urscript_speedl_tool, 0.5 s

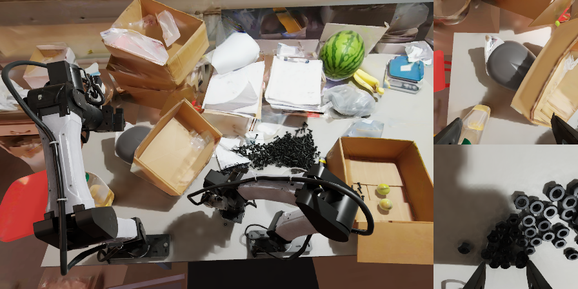R 47 851 271, 1 100 -1, 27 0 96, 41. L -328 553 439, -4 88 48, 100 1 6, 92. Camera 865, -2 83 55, 100 2 0

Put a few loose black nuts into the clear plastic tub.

speedl(in_tool([0.000, 0.000, 0.000, 0.00, 0.00, 0.00]), a=5) # right
rq_move(189) # right
speedl(in_tool([0.000, 0.000, 0.000, 0.00, 0.00, 0.00]), a=5) # left
rq_move(0) # left
